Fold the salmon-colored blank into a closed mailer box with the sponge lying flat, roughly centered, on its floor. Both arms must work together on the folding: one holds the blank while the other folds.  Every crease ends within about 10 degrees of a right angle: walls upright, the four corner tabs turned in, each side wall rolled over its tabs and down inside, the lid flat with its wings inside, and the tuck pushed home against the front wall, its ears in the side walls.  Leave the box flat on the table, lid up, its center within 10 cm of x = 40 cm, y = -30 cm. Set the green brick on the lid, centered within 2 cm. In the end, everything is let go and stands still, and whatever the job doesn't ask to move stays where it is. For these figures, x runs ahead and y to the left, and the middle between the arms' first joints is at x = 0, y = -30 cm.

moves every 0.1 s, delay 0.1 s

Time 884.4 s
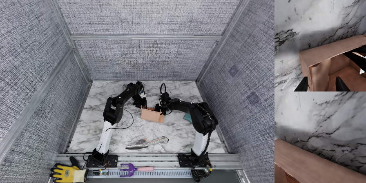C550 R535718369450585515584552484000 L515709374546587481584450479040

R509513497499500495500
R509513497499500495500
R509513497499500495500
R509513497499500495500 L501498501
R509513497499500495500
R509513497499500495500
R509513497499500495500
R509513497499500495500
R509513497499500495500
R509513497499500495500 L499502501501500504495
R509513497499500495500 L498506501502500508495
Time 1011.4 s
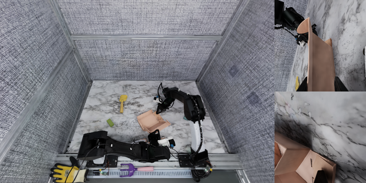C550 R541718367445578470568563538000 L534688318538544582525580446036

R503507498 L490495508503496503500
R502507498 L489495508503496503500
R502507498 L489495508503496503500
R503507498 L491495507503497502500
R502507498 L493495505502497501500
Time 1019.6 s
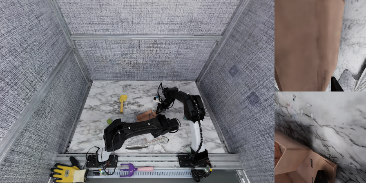C550 R540718367444577470567564538000 L523696329484590542543544421026

R504506499499500496500 L540505490487506477500
R504506499499500496500 L541500488489507478500
R504506499499500496500 L540495489489507478488
R504506499499500496500 L540490490489507478488
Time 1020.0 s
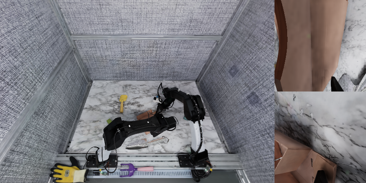C550 R540718367444577470567564538000 L523699329487592536546538420021

R504506499499500496500 L537490493490507479486
R505506499499500496500 L535489495491507480492
R504506499499500496500 L535490495493507481490
R504506499499500496500 L532490499496506483492
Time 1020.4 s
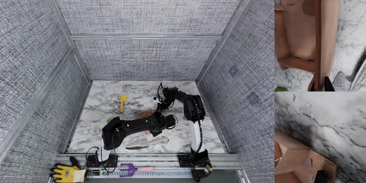C550 R540718367444577470567564538000 L524699327492595529546529416007

R504506499499500496500 L531490503499505484494
R505506498499500496500 L528489508502503486500
R505506498499500496500 L527489510503503486500
R505506498499500496500 L527489511504503486500
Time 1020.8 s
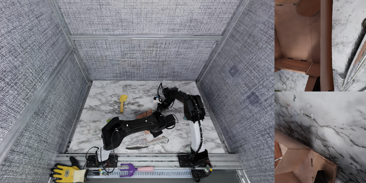C550 R540718368444577470567564538000 L525699325494597524546524414003

R505506498499500496500 L526489511504502487498
R505506498499500496500 L526489512505502487498
R505506498499500496500 L526489512506502487498
R505506498499500496500 L526489512506501487498
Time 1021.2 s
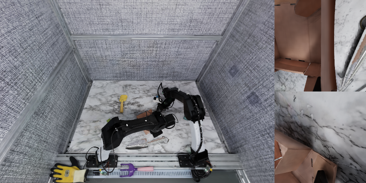C550 R540718368444577470567564538000 L525699325495597522545522413003

R505506498499500496500 L525490512506501488498
R505506497499499496500 L525490512506500488499
R505506497499499496500 L525490512506500488499
R505506497498499496500 L525490511506500488499
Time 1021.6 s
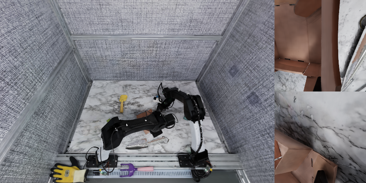C550 R540718368443577470567564538000 L525699325495597522544522413003

R505506497498499496500 L525490511506500488499
R505506496498499496500 L524491511506500489499
R505507495498499496500 L520492509505500491499
R505507494497500496500 L517493507504500492499
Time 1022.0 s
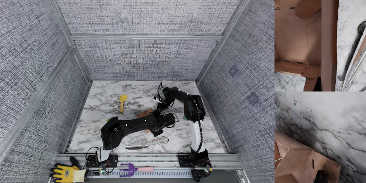C550 R540718369443577472567563539000 L528698326500597524545522414002

R505507494497500496500 L515494506504500493499
R505506493497499495500 L513495505503500494499
R505506492496499495500 L510496503502500496499
R505506492496499495500 L507497502502501497499
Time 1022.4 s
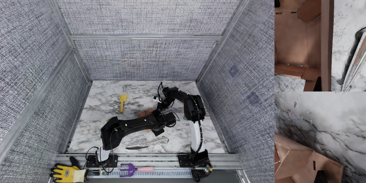C550 R540718370443577473567563540000 L530697328504596526547521414002

R505506492496499495500 L505499501
R505506492496499495500 L502500500
R505506491496499495500 L500501498
R504506491496499495500 L497502495
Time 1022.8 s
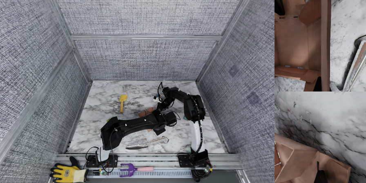C550 R541718370444578473567563540000 L533696330508595530548523415002

R504505491496500496500 L493503493497501503499
R504505491496500496500 L493504492496501504499
R504505492496500496500 L492504492496501504499
R503504493496500497500 L491505491495501504499
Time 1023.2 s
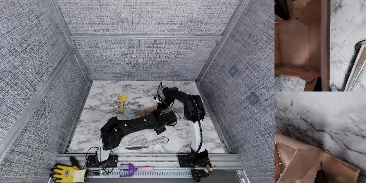C550 R541718369445578472567562540000 L534696330509595531549523416002

R503503493496500497500 L491505491495501504499
R503503493496500497500 L492505491495501504499
R503503493496500497500 L492505491496501504499
R503503493496500497500 L492505491496501504499
R503504493496500497500 L492505492496501504499
R503503493496500497500 L492505492496501504499
R503503494496500497500 L492505492496500504499
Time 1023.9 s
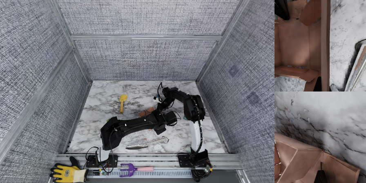C550 R541718369445578472567562540000 L534695330509595531548523415002

R503503494496500497500 L493505492496500504499
R503503494497500497500 L493505493496500503499
R503503494497500497500 L494505493496499503499
R503503495497500498500 L495505494497499503499
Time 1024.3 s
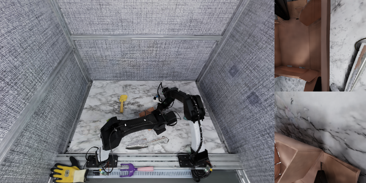C550 R541718369445578471568562540000 L533695330509595531547523415002

R503503495497500498500 L495505495497499503499
R504504496498500498500 L495505496498499503499
R503504497498500498500 L495505497498499503499
R503503497 L495505497498499502499
